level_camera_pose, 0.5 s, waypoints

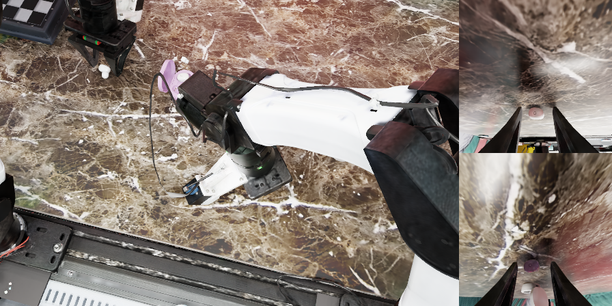R 55 681 275, 21 97 11, -41 -1 91, 46. L -222 683 487, -11 97 -22, 91 0 -42, 46. Camera 700, 0 91 42, 100 0 0
R514670319521597511459499591046 L445671372489597478591500458046

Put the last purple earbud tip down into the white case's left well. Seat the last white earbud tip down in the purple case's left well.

R514671318522597510459500591046 L445671372489597478590500457046
